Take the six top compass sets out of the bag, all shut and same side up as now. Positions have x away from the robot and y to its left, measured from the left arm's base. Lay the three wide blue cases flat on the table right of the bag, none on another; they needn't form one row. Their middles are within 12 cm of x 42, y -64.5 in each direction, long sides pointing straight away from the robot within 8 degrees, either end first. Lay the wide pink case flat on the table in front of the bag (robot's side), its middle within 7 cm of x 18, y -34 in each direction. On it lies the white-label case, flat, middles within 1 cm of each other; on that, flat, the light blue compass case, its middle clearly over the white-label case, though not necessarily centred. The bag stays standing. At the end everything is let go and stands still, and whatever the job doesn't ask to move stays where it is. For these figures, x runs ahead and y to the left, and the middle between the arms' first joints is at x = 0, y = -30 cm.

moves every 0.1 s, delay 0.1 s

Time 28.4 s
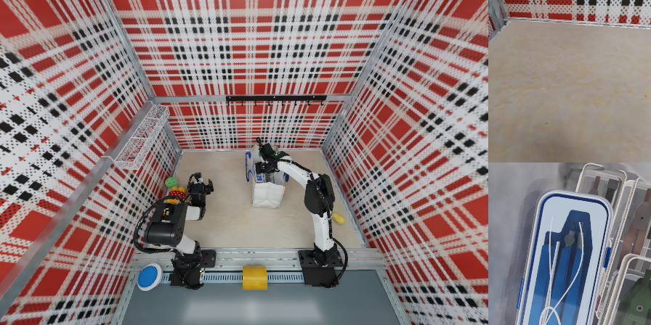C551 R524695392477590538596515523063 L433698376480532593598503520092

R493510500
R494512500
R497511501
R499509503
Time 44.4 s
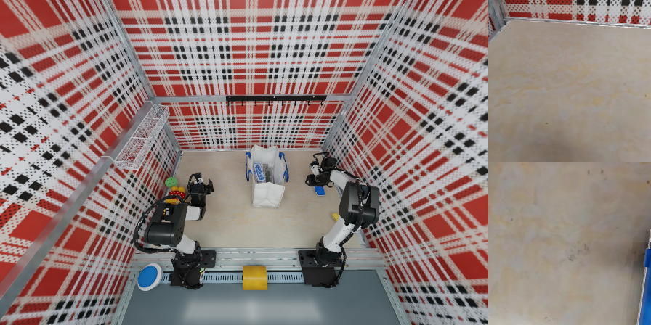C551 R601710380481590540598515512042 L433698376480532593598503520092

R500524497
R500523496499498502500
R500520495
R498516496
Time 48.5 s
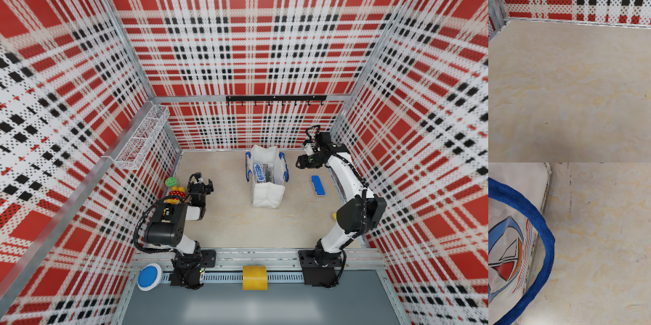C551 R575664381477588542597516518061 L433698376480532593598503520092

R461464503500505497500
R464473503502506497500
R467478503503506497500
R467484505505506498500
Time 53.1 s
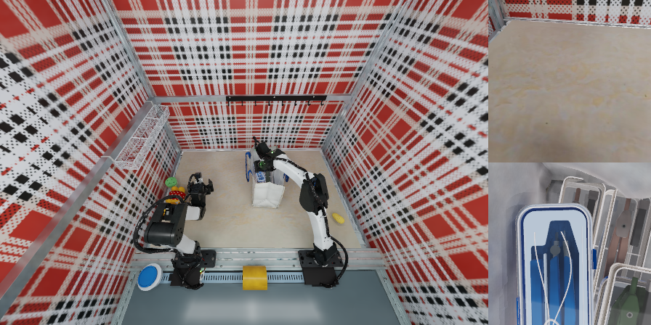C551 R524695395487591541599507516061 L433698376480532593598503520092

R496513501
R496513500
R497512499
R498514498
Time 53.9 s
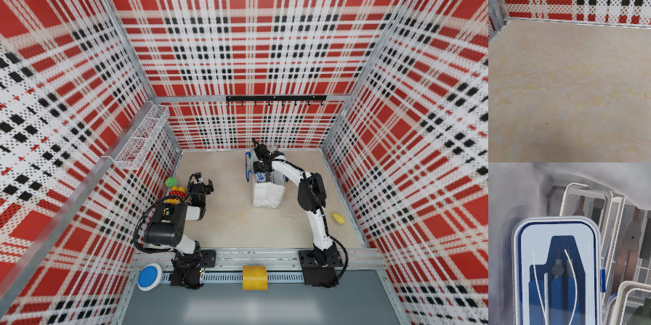C551 R523699397488590542599506516061 L433698376480532593598503520092

R504508496499498493500
R504505495499498495500
R504502496499498496500
R503502496499498497500
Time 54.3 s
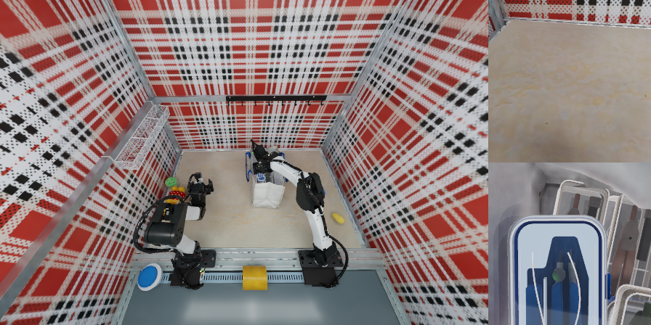C551 R524701398491590542599502516061 L433698376480532593598503520092

R503502495499498497500
R502502495498499497500
R502502495
R502501496
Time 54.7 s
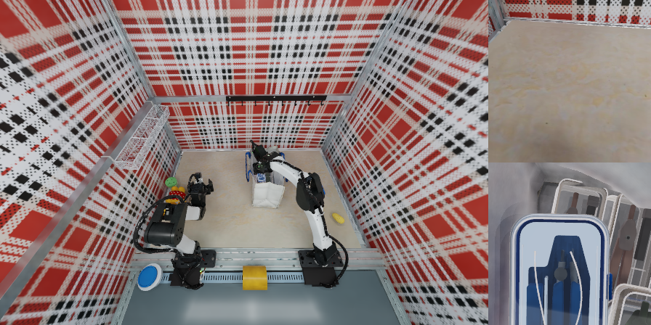C551 R524702397493591542599500517061 L433698376480532593598503520092

hold
hold
hold
R499499502
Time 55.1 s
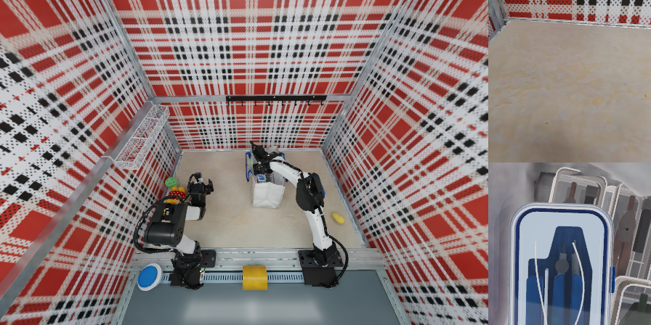C551 R524702396494591540598499517061 L433698376480532593598503520092

R499499502
R499500502
hold
hold
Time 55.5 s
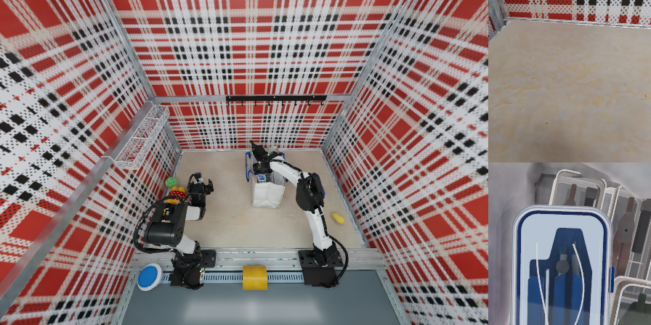C551 R524701396494591541598499517061 L433698376480532593598503520092

hold
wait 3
R500499499501502501500
R500499496501504501500
R500499496501504501500
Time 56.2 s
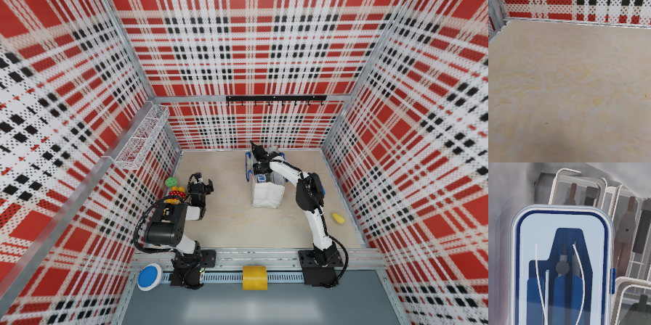C551 R524702396494591541599499517061 L433698376480532593598503520092

R501500495500503500500
R500498496500502500479
R500498496501501500479
R500497496501501500488
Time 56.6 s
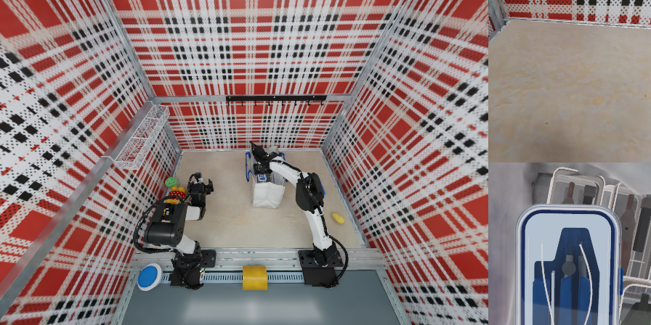C551 R524702396495591541599499515053 L433698376480532593598503520092

R501498496500501500489
R501498496500501501489
R500498496500501501489
R501490494
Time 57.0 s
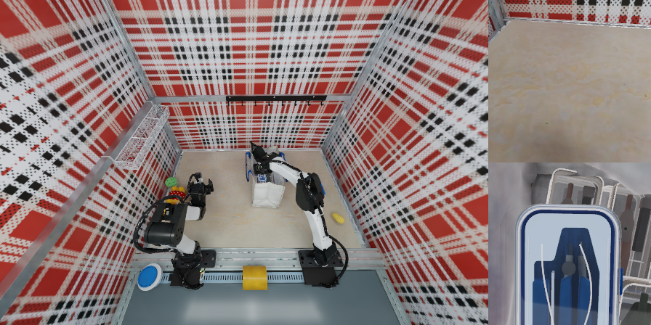C551 R524702396495591542599499514052 L433698376480532593598503520092

R502483492
R503476490
R504469489
R503470493
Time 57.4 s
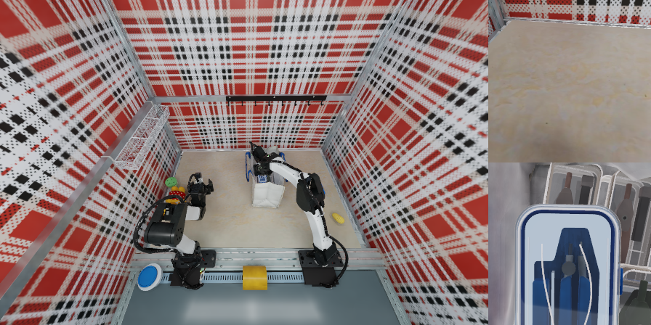C551 R525702394496592540599498513052 L433698376480532593598503520092

R502473498
R500478501503500502490
R499481502503499502490
R499482503503499502490
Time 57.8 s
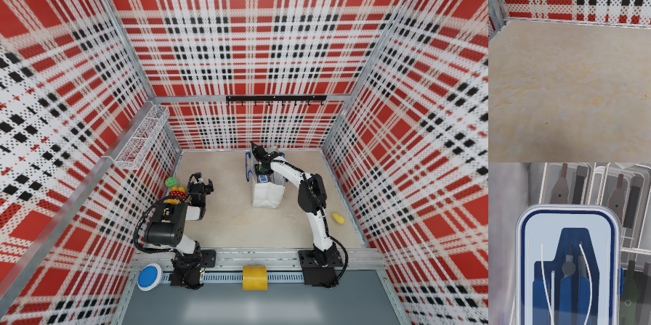C551 R526699392497592539599498513052 L433698376480532593598503520092

R499481503503499502490
R498482504503499502490
R498485504503500502490
R499491503
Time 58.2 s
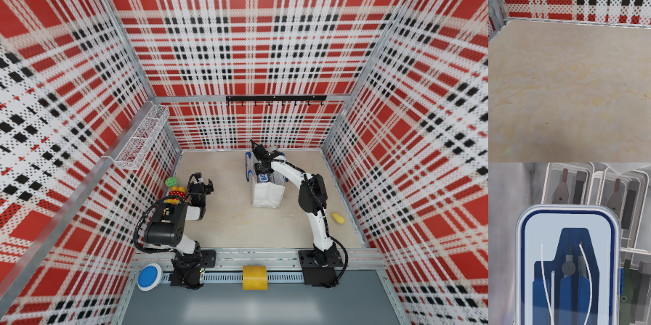C551 R526696392496591540599499513052 L433698376480532593598503520092

hold
R501503500
R501503500
R500503500
R500503500
R500503500
R500503500
R500503500
R500503500
R500503500
R503481492
R506459485
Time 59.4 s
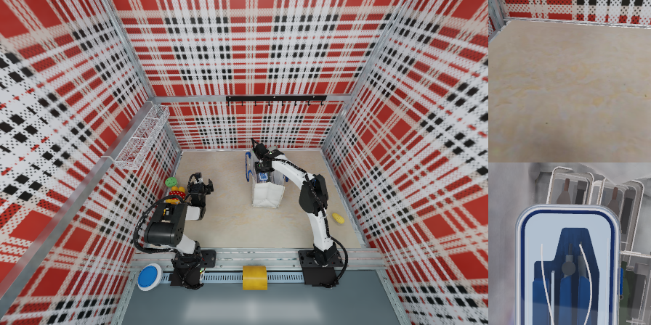C551 R525694392495591541599499513052 L433698376480532593598503520092

R510438482
R512422480502500501490
R517417481507500504490
R522423482510501506490
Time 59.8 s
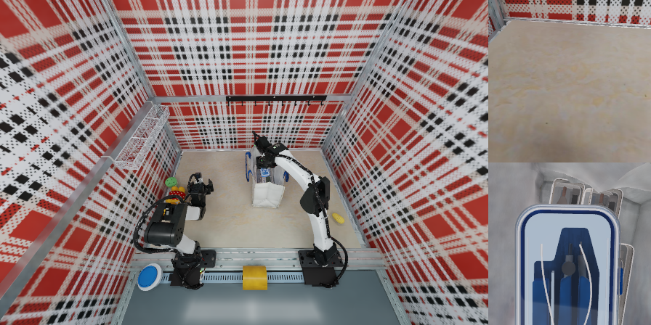C551 R527676390493590544599501513052 L433698376480532593598503520092

R529432485511501506490
R531435492513502508490
R542447497510503505490
R550456498507503503490
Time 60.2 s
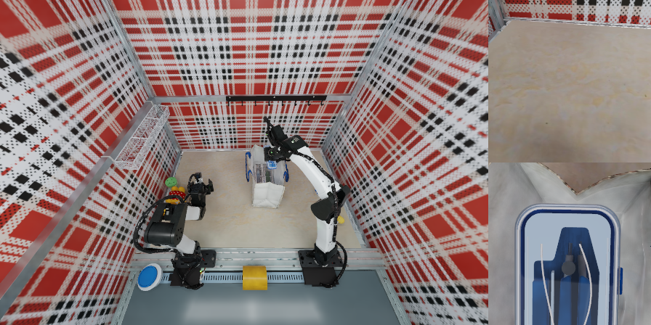C551 R535652386487582556599507512052 L433698376480532593598503520092

R550475498502502499490
R548487497499501497490
R543494495497500496490
R528497495497499497490
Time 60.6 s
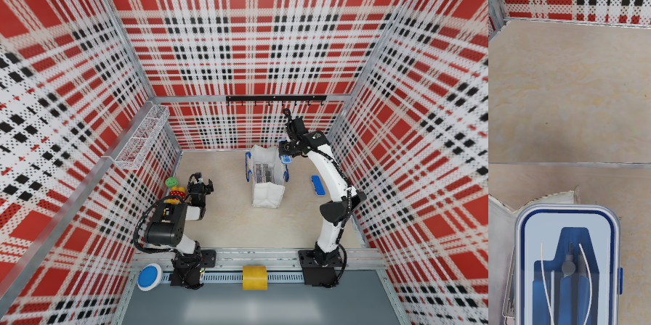C551 R552644387491580560600507507052 L433698376480532593598503520092

R527505495497499498490
R528511495497499498490
R535517495497500498490
R527511500
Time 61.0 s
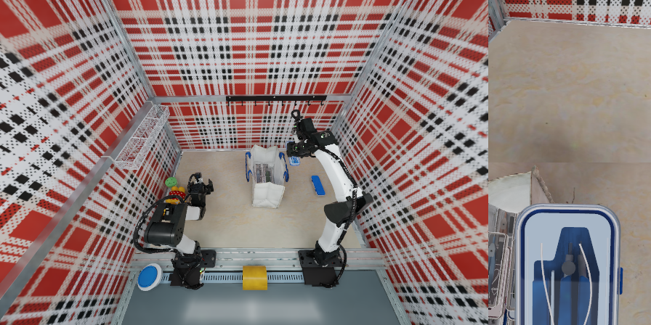C551 R562647385495584555600503505052 L433698376480532593598503520092

R521515504501499499490
R517521505501498500490
R521530504500498500490
R517520505
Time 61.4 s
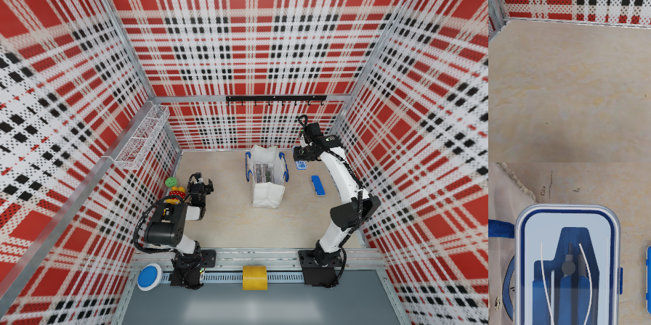C551 R571654383498586551600501503052 L433698376480532593598503520092

R515520507503499501490
R513522508504498501490
R515531505502498501490
R512523507502498501490
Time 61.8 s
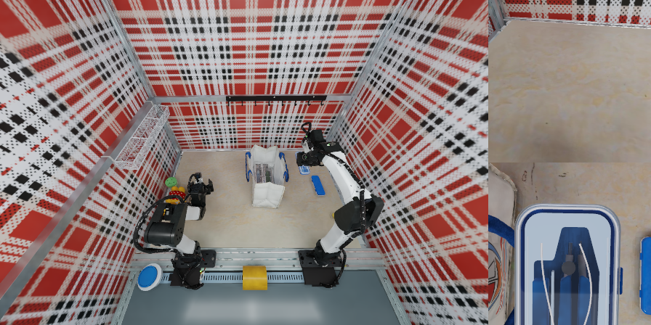C551 R578664382499588548600500503052 L433698376480532593598503520092

R512523508503499501490
R511525508504498502490
R515535506502499501490
R512526506
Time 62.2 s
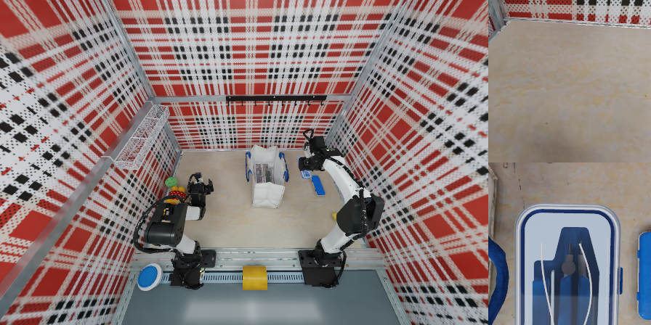C551 R583674382500589546600499502052 L433698376480532593598503520092

R511524508503498501490
R511527508503498501490
R515537506
R512529505
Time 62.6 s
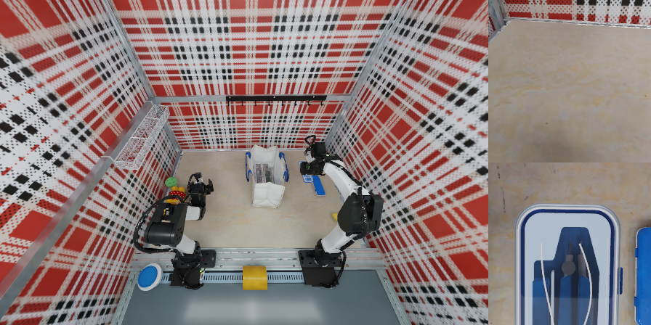C551 R588684382500590544600499502052 L433698376480532593598503520092

R512529507501499501490
R512531508
R515542506500499501490
R512540503
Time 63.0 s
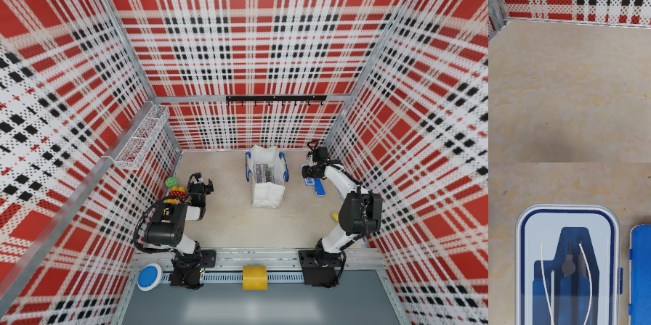C551 R593691382501589545600499501052 L433698376480532593598503520092

R511541505498498501490
R512540506499498501490
R515545505498498501490
R512540502
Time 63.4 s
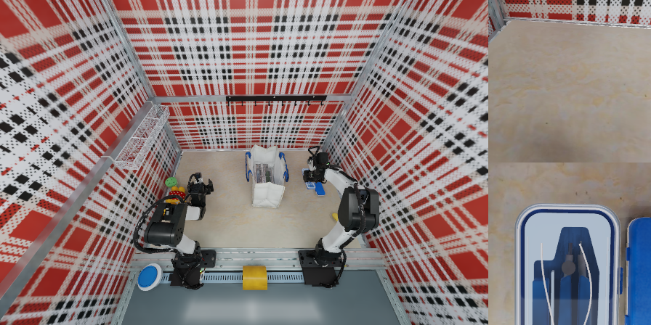C551 R598702382501590543600498501052 L433698376480532593598503520092

R508537502
R504532503
R503532503500499501490
R503532501
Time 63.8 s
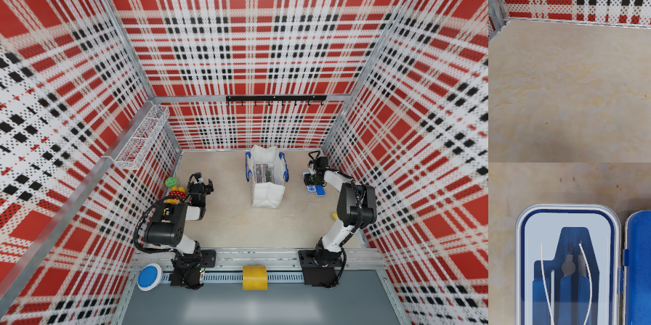C551 R601711382502591541600498501052 L433698376480532593598503520092

R502528500
R501524500
R501522500
R500522499
